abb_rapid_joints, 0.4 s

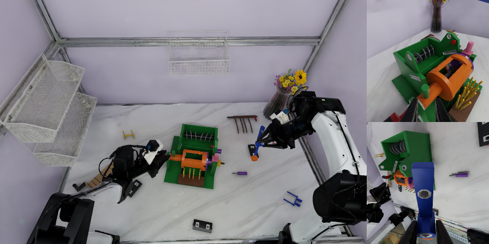R joints -7 93 95 -87 -37 12, 310 -240 245, 14 58 -81, -26 -76 -59, 22. L joints -13 79 25 35 38 15, 322 118 148, 57 -78 -26, -81 -59 -3, 23. Camera -116 60 878, 64 -2 -77, -2 -100 0
T_ROB_R: MoveAbsJ [-7.4,93.4,95.5,-86.8,-36.6,12.1], vmax, fine, tool0;
T_ROB_R: g_MoveTo 21.8;
T_ROB_L: MoveAbsJ [-13.5,79.4,25.0,34.7,37.6,14.5], vmax, fine, tool0;
T_ROB_L: g_MoveTo 23.2;

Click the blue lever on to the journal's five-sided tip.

T_ROB_R: MoveAbsJ [-5.1,87.8,88.9,-79.5,-46.6,-6.1], vmax, fine, tool0;
T_ROB_R: g_MoveTo 0.0;
T_ROB_L: g_MoveTo 23.7;
